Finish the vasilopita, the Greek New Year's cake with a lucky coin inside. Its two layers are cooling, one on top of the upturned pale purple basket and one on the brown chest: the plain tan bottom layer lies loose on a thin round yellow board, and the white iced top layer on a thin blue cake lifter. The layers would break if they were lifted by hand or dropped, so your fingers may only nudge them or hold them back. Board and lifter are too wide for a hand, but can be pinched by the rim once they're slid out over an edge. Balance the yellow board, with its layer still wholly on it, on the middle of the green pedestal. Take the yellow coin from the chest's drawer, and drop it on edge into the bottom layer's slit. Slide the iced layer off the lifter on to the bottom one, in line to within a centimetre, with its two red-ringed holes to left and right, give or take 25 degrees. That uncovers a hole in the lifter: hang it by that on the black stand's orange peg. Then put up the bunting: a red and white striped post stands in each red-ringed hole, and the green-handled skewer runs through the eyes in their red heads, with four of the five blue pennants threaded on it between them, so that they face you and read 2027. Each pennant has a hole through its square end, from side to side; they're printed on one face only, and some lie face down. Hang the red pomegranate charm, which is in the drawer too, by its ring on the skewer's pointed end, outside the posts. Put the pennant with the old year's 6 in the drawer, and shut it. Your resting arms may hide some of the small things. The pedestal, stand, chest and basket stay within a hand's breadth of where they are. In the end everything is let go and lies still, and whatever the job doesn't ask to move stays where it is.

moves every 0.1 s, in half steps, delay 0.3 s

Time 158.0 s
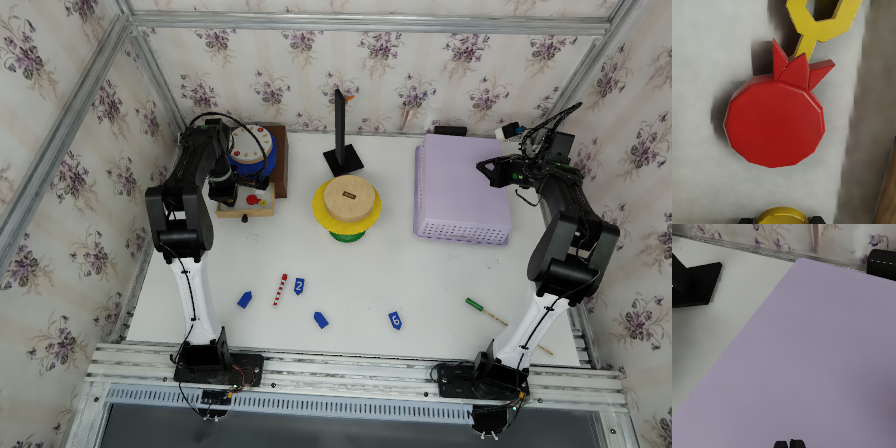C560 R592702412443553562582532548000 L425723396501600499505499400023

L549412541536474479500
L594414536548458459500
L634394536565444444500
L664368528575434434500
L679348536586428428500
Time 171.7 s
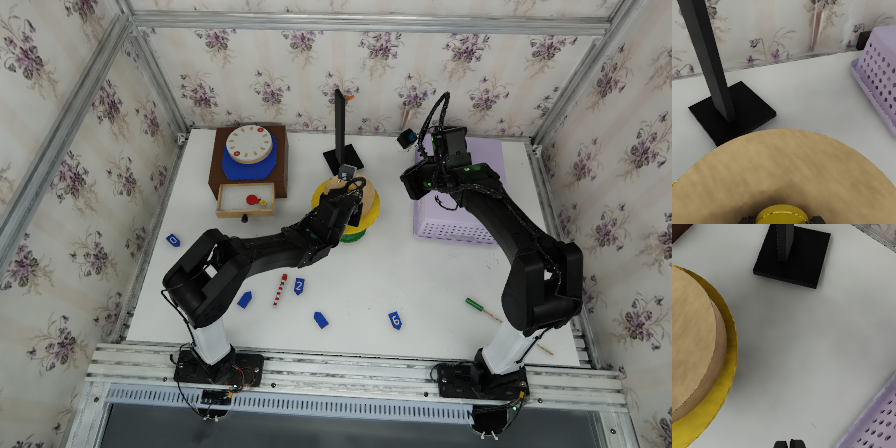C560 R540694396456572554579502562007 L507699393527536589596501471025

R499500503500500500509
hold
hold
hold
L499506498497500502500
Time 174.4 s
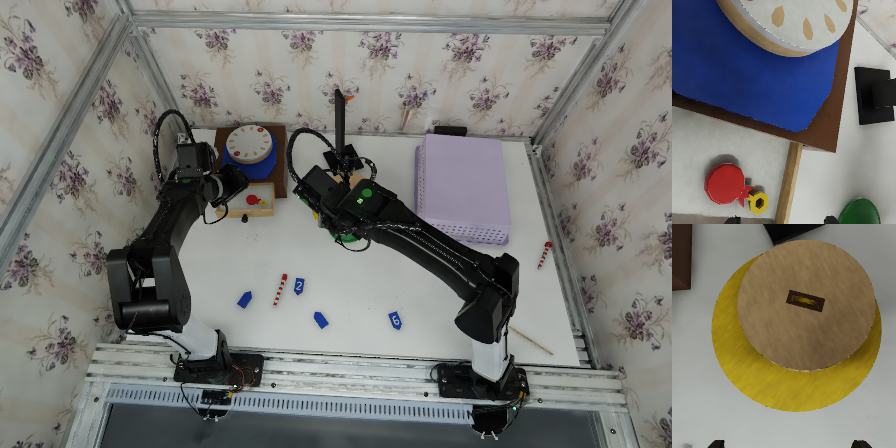C560 R503681365498580560600504498055 L431701401531573561575442532035

R514504497501502490500 L441488510484494479500
R511506496500502493500 L479486500491500489500
R508506498 L498480501499504494500
R505506497 L507480496
R502506496 L508482498
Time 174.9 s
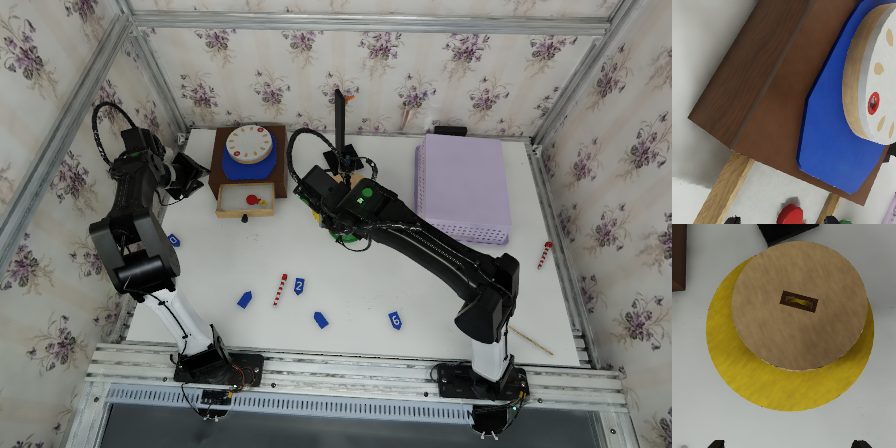C560 R504680365500580561600503497055 L409703406535577554559437551035

R501506497 L509482499
R502504499 L508482498
L508482498
L508482498
L506484499
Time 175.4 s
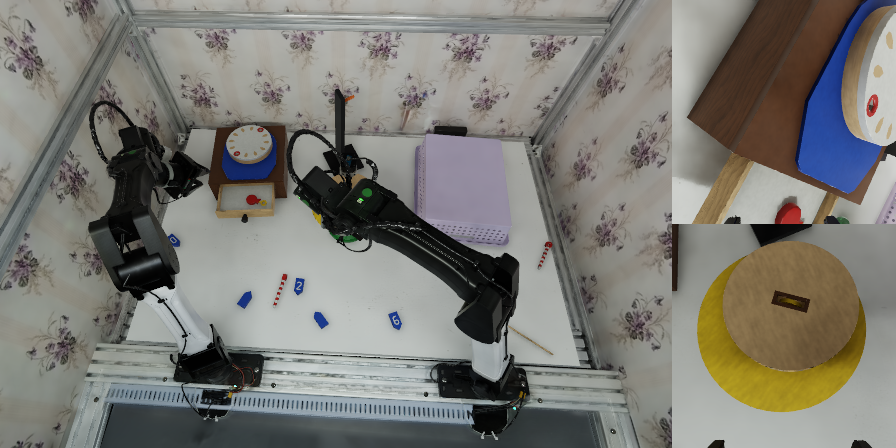C560 R505681365502580561600501496055 L409703406537576553558437551035

L504486500
L502492499
L502494499
hold
hold
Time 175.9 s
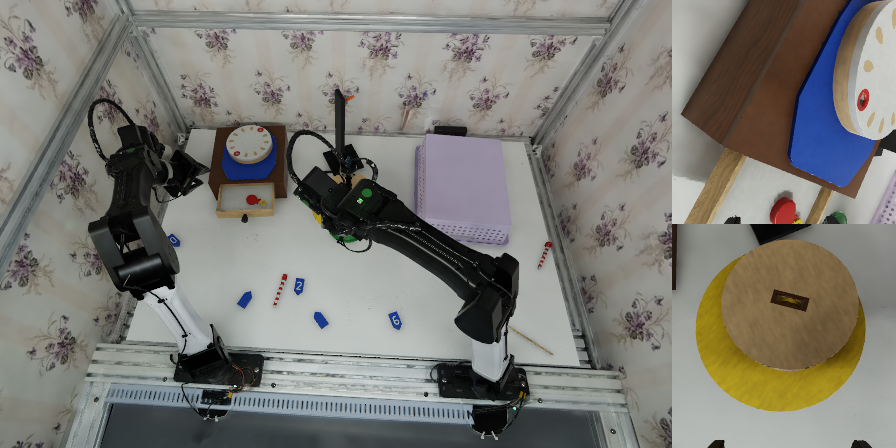C560 R506681365502580560600501496055 L410701406538576553559436550035

L498496501
L498496501
L498496501
L498496501
L498496501
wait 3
L502510512498490497540
L504522523497480490540
L507536528495476487536
L510554526489476485516
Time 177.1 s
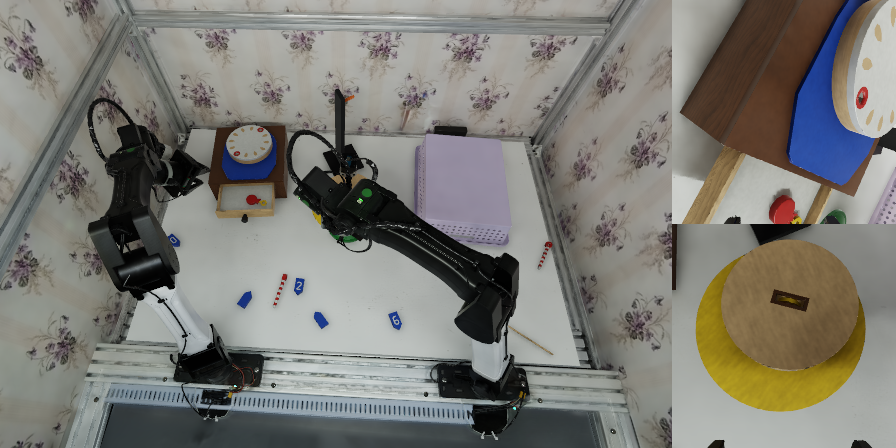C560 R506681365502580560600501496055 L410701406538576553558436550045

L512568521487478485508
L509578520485478486500
L509582516485482490500
L508578514487486494500
L505574513489490497500
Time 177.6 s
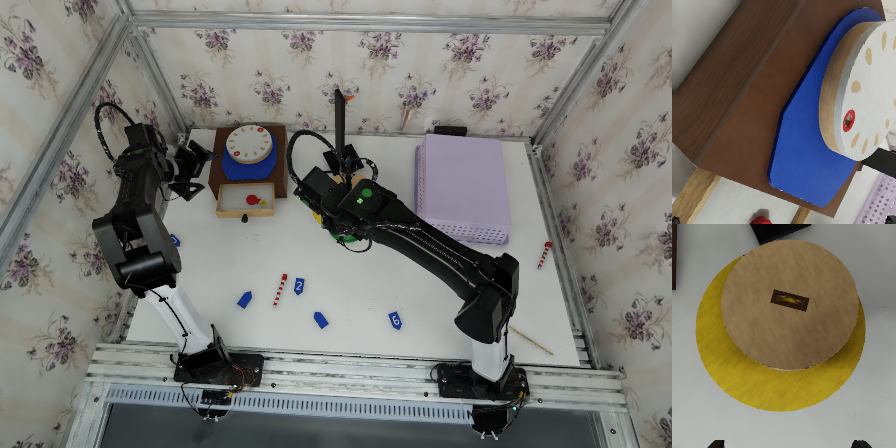C560 R506681365502580560600501496055 L412703411538573556549432555089

L505572513492494498500
L503574510491494501500
L507576508491496501500
L505570501491496501500
L501566497491496501500
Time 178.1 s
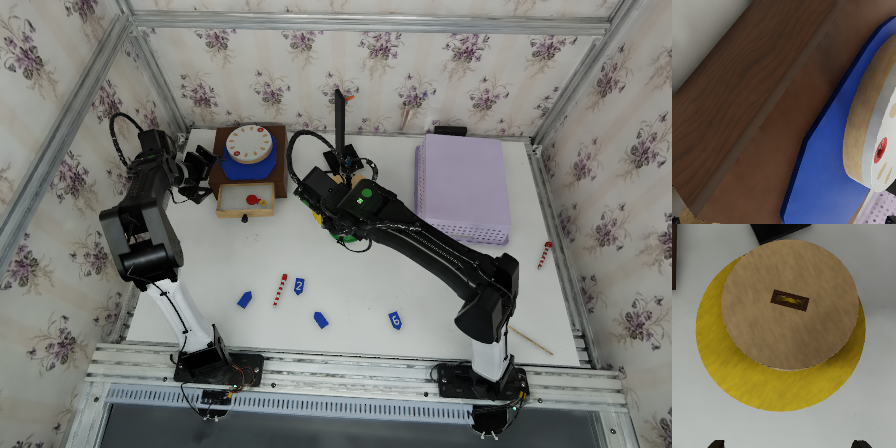C560 R506681365502580560600501496055 L414711414539573556544432559089

L497566490490494499500
L495566487490494499500
L494560485490494499500
L495552487488494500500
L497544490490496499500
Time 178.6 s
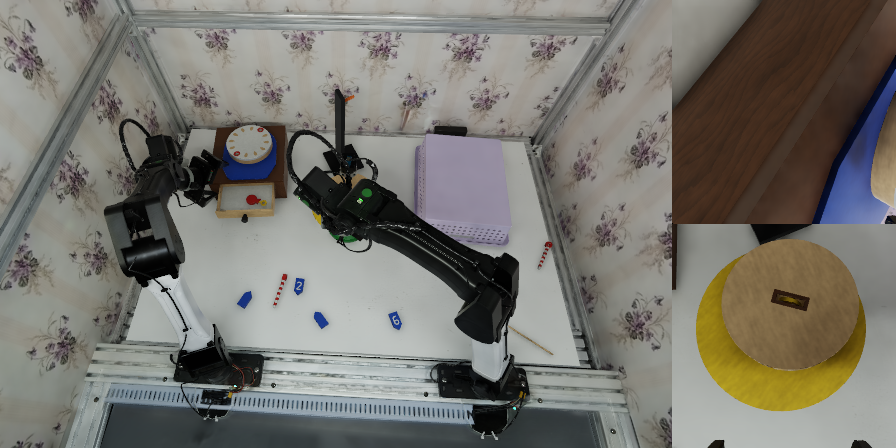C560 R505681364502580560600501496055 L415717415539574556545432559089

L498542492490496499500
L498542492490496499500
L498540492490496499500
L497536490490496499500
L498524492493496500500
